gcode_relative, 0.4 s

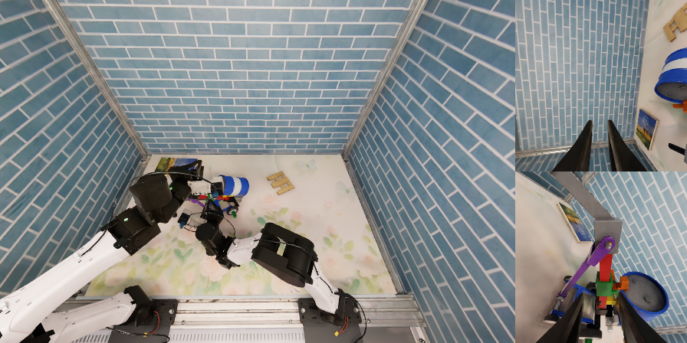R 332 130 123, 95 29 -13, 27 -50 82, 46. L 340 113 355, 94 -30 -14, -16 -4 -99, 21. Camera -53 -58 801, 64 -1 -77, -1 -100 1

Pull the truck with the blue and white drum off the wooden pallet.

T1 G91 G1 X-16.3 Y-4.6 Z10.6 A0.0 B-0.1 C-0.1 S55.9
T2 G91 G1 X0.0 Y0.0 Z0.0 A0.0 B0.0 C0.0 S20.4
